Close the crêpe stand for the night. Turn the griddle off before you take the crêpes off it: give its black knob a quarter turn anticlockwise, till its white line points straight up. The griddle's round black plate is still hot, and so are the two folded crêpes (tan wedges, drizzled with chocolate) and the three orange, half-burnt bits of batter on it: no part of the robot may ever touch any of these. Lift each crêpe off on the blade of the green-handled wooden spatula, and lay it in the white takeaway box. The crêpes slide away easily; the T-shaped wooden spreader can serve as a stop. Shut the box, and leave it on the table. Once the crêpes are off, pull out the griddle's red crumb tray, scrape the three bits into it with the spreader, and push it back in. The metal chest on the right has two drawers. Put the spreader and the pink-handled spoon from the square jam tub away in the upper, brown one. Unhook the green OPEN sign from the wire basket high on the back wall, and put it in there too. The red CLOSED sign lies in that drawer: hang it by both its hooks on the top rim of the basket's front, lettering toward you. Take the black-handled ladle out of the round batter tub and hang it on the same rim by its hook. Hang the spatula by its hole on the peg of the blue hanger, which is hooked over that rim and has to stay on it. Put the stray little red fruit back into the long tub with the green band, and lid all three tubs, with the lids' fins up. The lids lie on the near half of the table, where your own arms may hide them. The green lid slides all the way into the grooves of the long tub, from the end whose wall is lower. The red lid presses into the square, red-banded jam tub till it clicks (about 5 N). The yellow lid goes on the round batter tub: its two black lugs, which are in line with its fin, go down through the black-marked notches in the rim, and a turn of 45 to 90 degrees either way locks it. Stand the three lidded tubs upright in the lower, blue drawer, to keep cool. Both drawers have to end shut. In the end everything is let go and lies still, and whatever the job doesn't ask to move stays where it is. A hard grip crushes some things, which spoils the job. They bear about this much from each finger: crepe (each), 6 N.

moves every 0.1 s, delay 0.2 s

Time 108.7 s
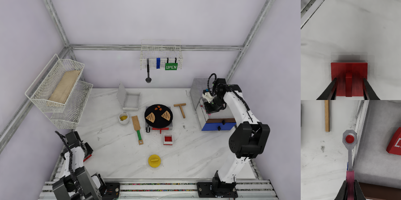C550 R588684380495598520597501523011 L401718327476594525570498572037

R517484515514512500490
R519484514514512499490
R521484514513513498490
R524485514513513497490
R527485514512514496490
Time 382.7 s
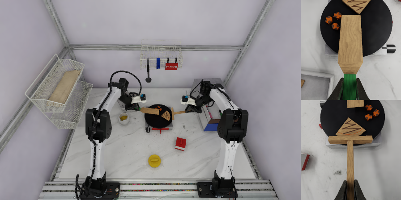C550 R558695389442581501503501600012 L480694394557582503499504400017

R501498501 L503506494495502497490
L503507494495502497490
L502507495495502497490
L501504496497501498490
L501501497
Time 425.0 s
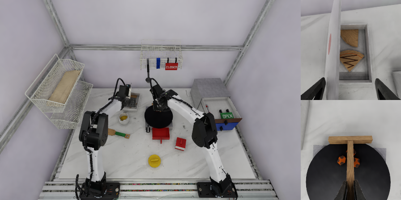C550 R515699398497591542600500507012 L462702417510576565599498487075

R500507494 L508526494498497500500
R501509491 L507525495498497500500
R502509487 L506524495499497501500
R501510483 L505524495499497501500
R501510479497500498490 L502519495
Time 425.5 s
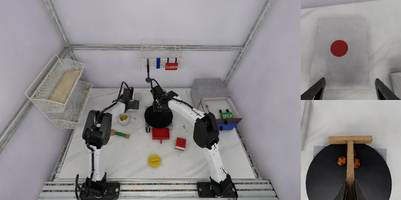C550 R515699398496589545600501507012 L467708416510576564599498487075

R501510476497500498490 L500514495
R501510474497500499490 L498500493499497500500
R502510472497500498490 L498490491
R502510472497501498490 L497481481
R501510472497501498490 L497472472
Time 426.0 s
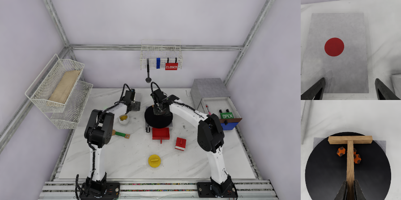C550 R516699391495589546600501508012 L468711416510576564599498488075

R502510472497501499490 L496465463
R502511472497501499490 L495463460
R503511472496501498490 L494470461
R502511473496501498490 L493478463498498501500
R502511473497501498490 L494489472497498501500
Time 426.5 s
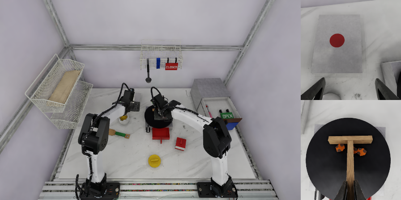C550 R516699382495588547600502508012 L468700407510575565599497488075

R503511472497501498490 L494496480497498501500
R503511471496501498490 L495500486497497501500
R503511471496501498490 L495502487497497501500
R504511472496501498490 L496500488498498501500
R504512471497501497490 L496500489
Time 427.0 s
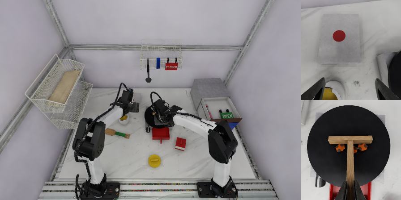C550 R517699374495588548600502508012 L467697403510576565599497488075

R504512472497501497490 L497498491
R504512472497501497490 L498496495
R504512472496501498490 L499497498
R505512472496501497490
R505511472496501497490 L500502499
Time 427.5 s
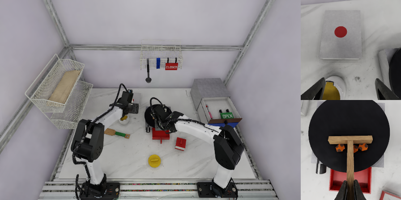C550 R517699365494587549600502508012 L466697400508576564599498490075

R505511472496502497490 L500502499
R506511473496502497490
R507510474496502497490
R507509475495502496490
R507508476495502496490
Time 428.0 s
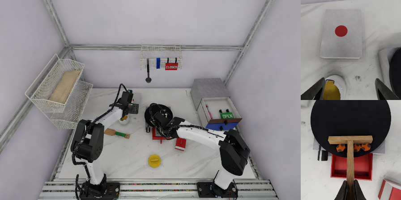C550 R517699357493587549600503508012 L466697400508577564599498490075

R507507476495501496490
R508507475496501496490
R508500476496501496490
R507493478497502496490
R511483482498502497490
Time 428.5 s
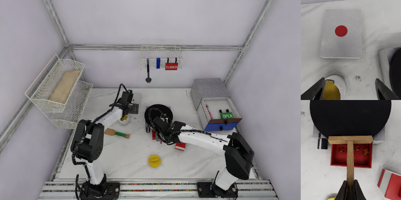C550 R518699348494589546600503509012 L466697400508577564599498490075

R516475485499502497490
R527474490500502497490
R536477494501502497490
R544482496502502496490
R549491497501501494490
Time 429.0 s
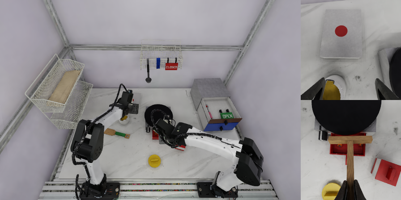C550 R522690343492588547600505508012 L466697400508577564599498490075

R537500497499500493490
R530501497499499493490
R526502497498498494490
R528501497498499494490
R523500497498499495490
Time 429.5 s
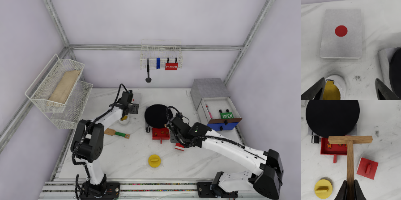C550 R536685343493587550600504506012 L466697400508577564599498490075

R518502497498498495490
R515505496497498495490
R514506496497498495490
R513505497497499496490
R512505497497499496490
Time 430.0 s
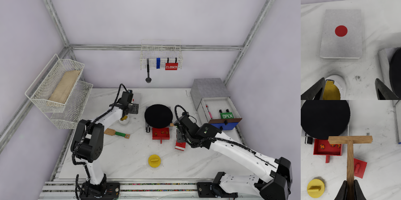C550 R543682342494586552600503506012 L466697400508577564599498490075

R512505497496499497490
R511506497496499497490
R508507497496499497490
R505507497496499496490
R502508497496499496490
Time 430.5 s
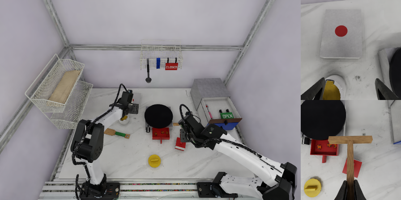C550 R547681342494585552600503506012 L466697400508577564599498490075

R502508497496499496490
R501508498497499497490
R501508498497499497490
R501507498497499497490
R501507499497499497490
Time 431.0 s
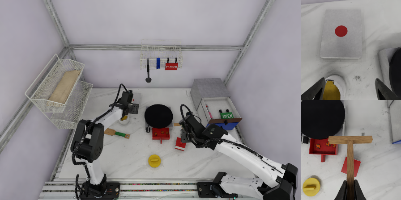C550 R547681342495586552600502506012 L466697400508577564599498490075

R500506499497500498490
R500503500
hold
hold
R500498501
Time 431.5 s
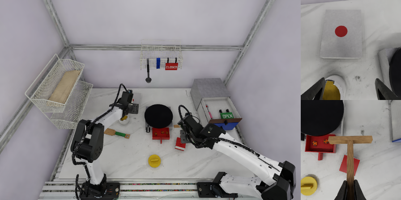C550 R548683341497587549600499507012 L466697400508577564599498490075

R500498501
R500498501
R499498501
R499498501
R499498501
R499498501
R504494509502500501490 L507496491500499500460
R509490518503500501490 L515491482501499500460
R515484528505499501490 L522489472501498500476
R514480533507498501490 L522487468502496500500
R514479536508496501490 L519492466501494501500
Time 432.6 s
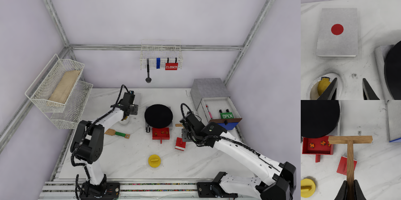C550 R552682345499587549600499504012 L472696395510576564599497487034

R513480536508495501490 L516499465500493501500
R514481537508495501490 L515504465499492502500
R513480537508494501490 L515505466500492502500
R514480538508494501490 L514505467500492502500
R514480538508494501490 L513505467501492502500
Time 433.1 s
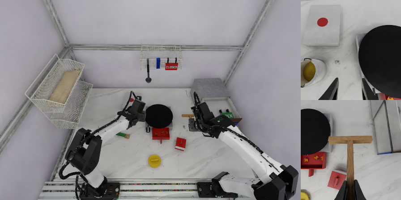C550 R561676358500584554600500502012 L484693381511574566599497487033

R517480538509494501490 L513506467501491502500
R518481537509494501490 L513507467501491502500
R520483535509494501490 L513508468501491502500
R521484535509494500490 L511509468501490502500
R523486533508494500490 L510509469501490503500
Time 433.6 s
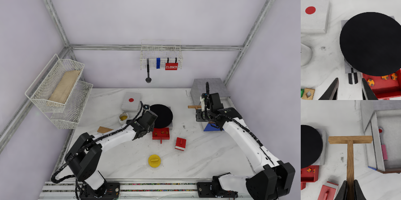C550 R573672370500581558600499501012 L496695367511573568599496489033

R525488532508494500490 L510511469501490503500
R528490529508494501490 L509514469501491504500
R529492527508494501490 L509517470501491505500
R529494526508494500490 L509521471501491506500
R528495526509494500490 L510523472501490506500
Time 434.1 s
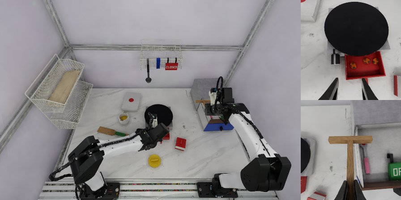C550 R589672379500580560600500500012 L508697351511571569599493492033

R516493521508493500490 L503516484502491506500
R514493519508493500490 L502512488503491505500
R513492518508494500490 L501510491503492505500
R515493518508495500490 L502512490503493505500
R512493516507496500490 L500511492502495506500
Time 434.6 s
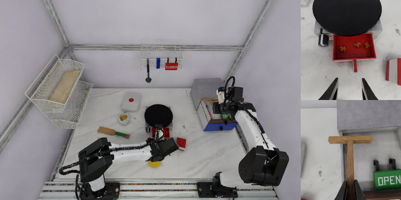C550 R598674383498579561600500502012 L513702343508571570600493496033

R508492515507495500490 L497510494502495506500
R506491515507495500490 L496509497502494506500
R507491514507496500490 L497510497503495507500
R507492514506496499490 L496510497503496507500
R505493513506496499490 L495510498502496507500
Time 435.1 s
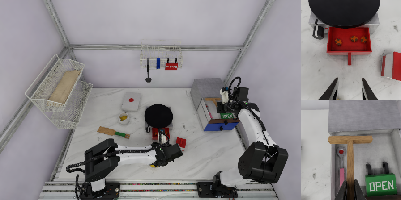C550 R604676385498578562600500503012 L517705338507571570600492498033

R505493513506496500490 L494508499502496507500
R506493512506496500490 L495509499502496507500
R505493512506497500490 L494509499503497508500
R502491511506497500490 L492507501503497508500
R499490511506497500490 L491505503503497508500
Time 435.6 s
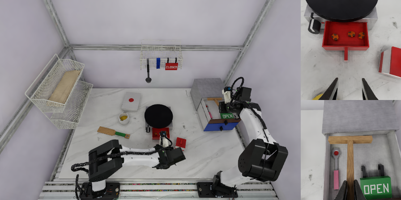C550 R607677386498578563600500503012 L519707336507571570600492499033

R498490510506497500490 L490504504503497508500
R498490510506497500490 L491504504502497508500
R498491510506497500490 L491505504502497508500
R498491509505497500490 L491504503502498507500
R499492508504497499490 L492503502501499505500
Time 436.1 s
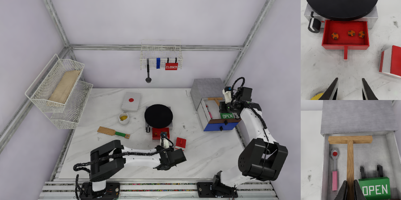C550 R607676387497577564600500504012 L518708336503570571600495500033

R499494506503498499490 L495501501
R499497503 L497501501
hold
hold
hold
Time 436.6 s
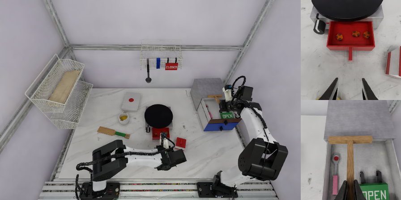C550 R607674389496574567600499506012 L517708337500569572600499501033

hold
R500502499
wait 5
R499511499 L500507506
R499521499 L500513512
R499531499 L499519517
R499533499 L499521518
R500524501 L501516514
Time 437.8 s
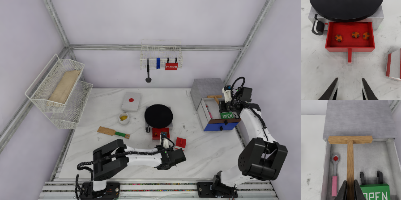C550 R607679388496575566600500506012 L516711339500569572600499501033

R501519503 L504512510
R502516503 L505509508
R501516502 L504509507
R501516501 L503510505
R500512501 L502509503
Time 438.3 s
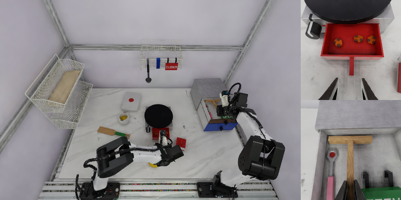C550 R607686388496575566600500506012 L516715344500568573600499501033

R500508501 L502509503
R500506500 L502509504
R500506499 L501510506
R500506498 L501510506
R500507498 L501508503
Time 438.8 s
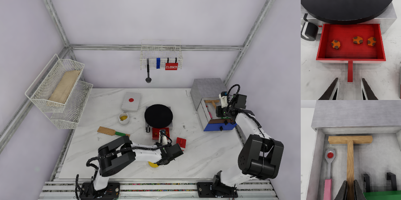C550 R607688389497574567600499506012 L516717346500568573600499501033

R500506498 L502506501
R500504499 L502505499
L501505499
L501505499
L501505499
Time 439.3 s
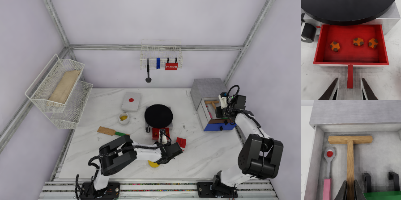C550 R607689389496575566600499506012 L516718348500568573600499501033

L501504499
L500503500
hold
hold
hold
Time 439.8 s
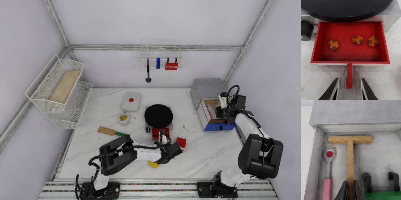C550 R607689389496575567600499506012 L517719347501570572600499500033

hold
R501500499500500500515 L500499500501499500473
R500500499500499500515 L500500500501499500473
R500500500500499500513 L500499500501499500487
hold
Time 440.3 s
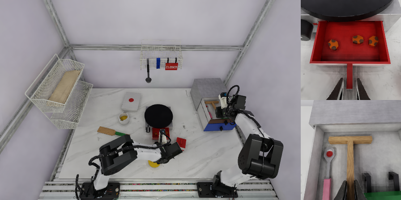C550 R607690389496575566600499506025 L517719347501570572600499500008

hold
hold
hold
hold
hold
hold
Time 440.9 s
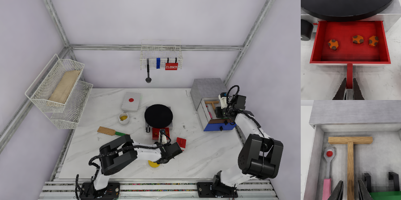C550 R607690389496575566600499507025 L517719347501570572600499500008

R499489495
R500478491
R498467483 L499499511
R499454477 L499499521
R499453467506501500500 L500499531
R499461460507501500500 L500499538
R503481454507500501500 L500499539
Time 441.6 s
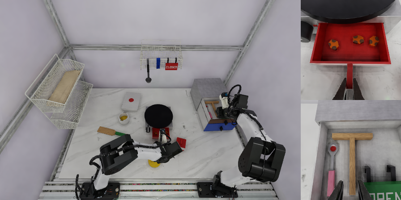C550 R607683383496575566600500507025 L517719351500570572600499501008

R505500452505499502500 L500499537
R510514458505499502507 L501499531
R513518467506498501507 L501499527
R515520480508497500500 L501499518
R516520489509497499500 L501499511
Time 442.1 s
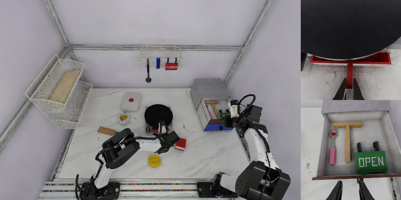C550 R611684365496571570600502504031 L516719363499569572600499502008

R510515510509496498500 L501499506
R504509527508496497500 L501499505
R501501542507497497500 L501499505
R498496547506498498500 L501499505
R501487550506501498500 L501499505
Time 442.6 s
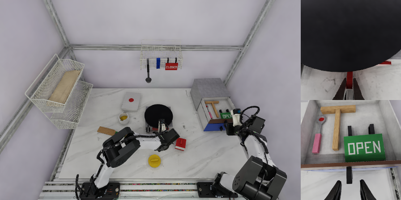C550 R615695367493569573600502507031 L516719364499569572600499502008

R505480554507503497500 L501499504
R506478557508503496500 L501499503
R506479559509503496500 L501499503
R506478560509503496500 L501499503
R506478560509503496500 L501499503
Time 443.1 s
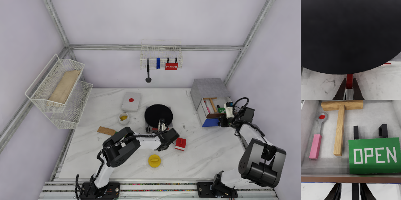C550 R612697384491570570600504509031 L516719365500569572600499502008

R506478558509503496500 L501499503
R506479553509503496500 L501499503
R507479546509504496500 L501499503
R507479540509504496500 L501499503
R508479536509504496500 L501499503
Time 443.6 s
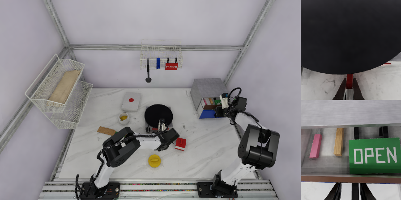C550 R611697399491570570600504509031 L516719365500569572600499502008

R508479533509503496500 L501499503
R508479530509503496500 L501499503
R508479526508503496500 L501499503
R508479525508504496500 L501499503
R508479525508504496500 L501499503
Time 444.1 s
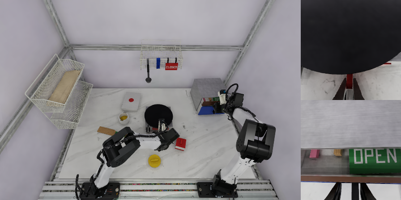C550 R611697404491570571600504509031 L516719365500569572600499502008

R508479526508503496500 L501499503
R508479526508503496500 L501499503
R508479523508503496500 L501499503
R508480520508503496500 L501499503
R508480517508503496500 L501499503
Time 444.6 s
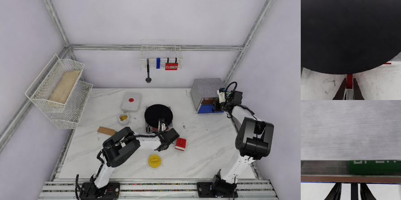C550 R611697408491570571600504509031 L516719365500569572600499502008

R507480516508503497500 L501499503
R507480516508503497500 L501499503
R507480516508503497500 L501499503
R506480515508502497500 L501499503
R504483512507501497500 L501499503
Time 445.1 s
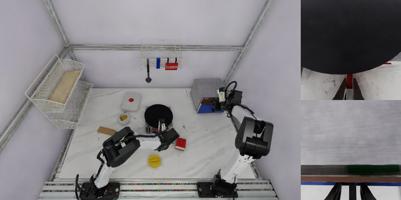C550 R612696409493569572600503507031 L516719365500569572600499502008

R501488508505500498500 L501499503
R500493504 L501499503
R499494502 L501499503
R499494502 L501499503
R499494502 L501499503
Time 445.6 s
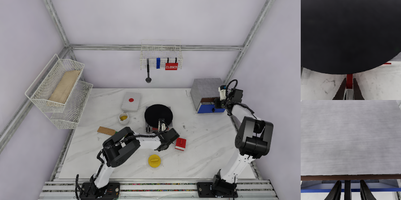C550 R613693411495567575600500506031 L516719365500569572600499502008

R499495502 L501499503
R499494502 L501499503
R499495502 L501499503
R499494502 L501499503
R499494502 L501499503
R499494502 L501499503
R499495502 L501499503
R500490493 L501499503500501500521
R500485483 L501499503500501500521
R500480471 L502499502500501499514
R500476458 L507496497
R499497455505499501500 L508496496
R499522458508499503500 L506496496
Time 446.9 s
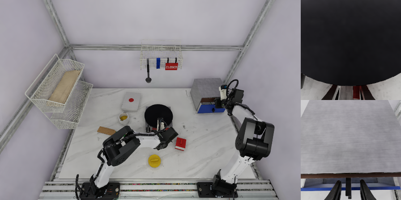C550 R613687409497562578600498506031 L514720367498569572600500503028

R497546464510498504500 L505488489
R496551471512497504500 L504479482
R497538477517497503500 L494469477498505501500
R498531482519497503500 L483460476497509503500
R498524486515497503500 L479467482497508504500
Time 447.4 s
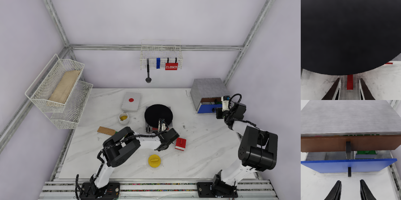C550 R614700396497547588600498505031 L517715363502570572600499498028

R497524485513497503500 L471478483494513508500
R496523484514497502500 L464488484492517512500
R496521484510498503500 L455491483490521515500
R495517485504498503500 L456486485490523514500
R496504490502498502500 L461485486490526513518
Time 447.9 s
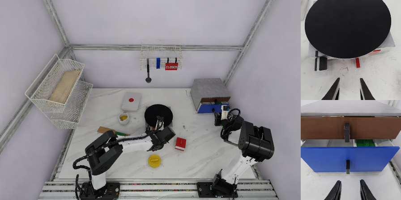C550 R615709394496532595600498505031 L508705358508573568598505483028

R496503491500498502500 L463490484490527514518
R496511488496498504500 L463495483489528515510
R496516487493499505500 L463498482488528515500
R496517488493499504500 L464500483488529515500
R496514491494499503500 L464501483488529514500
